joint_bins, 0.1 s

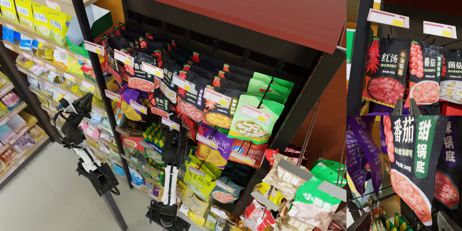R joints 21 121 49 71 -38 0, 426 44 1159, 52 86 -1, 86 -52 -1, 77. L joints 71 27 23 72 57 -69, 165 275 1466, 86 -8 50, -14 -99 8, 9. Camera -302 -446 2273, 54 33 -77, 52 -85 0

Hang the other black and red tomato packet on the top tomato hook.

129 129 129 127 132 128 211 128 128 128 128 128 128 27
